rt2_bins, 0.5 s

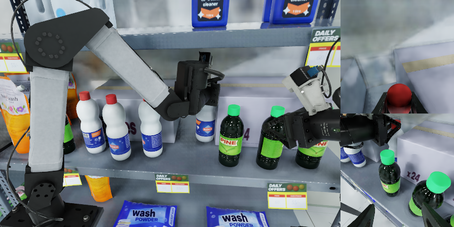R 175 -194 183, 74 53 -41, 58 -81 1, 65. L 373 -39 206, 97 -25 -8, -25 -97 -3, 31. Camera -250 -13 410, 89 15 -43, 14 -99 -4

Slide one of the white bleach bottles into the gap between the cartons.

0 142 175 134 145 97 113 78 125 130 108 138 135 128 107
